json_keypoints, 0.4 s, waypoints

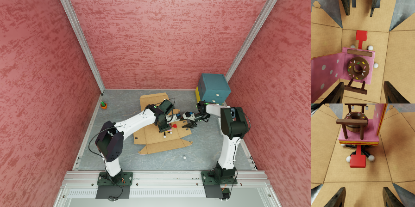R 343 -130 64, -11 85 -51, 98 17 6, 52. L 281 6 145, 23 -30 -93, -95 -28 -14, 62. Camera -130 85 869, 64 -2 -77, -1 -100 2
{"right": {"points": [356.8, -232.6, 125.3, 307.6, -136.1, 62.2, 378.7, -124.1, 66.7]}, "left": {"points": [254.0, 41.3, 255.9, 242.2, -5.6, 138.7, 320.1, 17.0, 150.5]}}

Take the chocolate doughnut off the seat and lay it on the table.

{"right": {"points": [349.7, -233.7, 130.2, 297.5, -131.2, 80.6, 368.8, -119.9, 81.3]}, "left": {"points": [252.9, 29.8, 238.7, 245.0, -2.2, 116.2, 324.3, 11.8, 135.3]}}
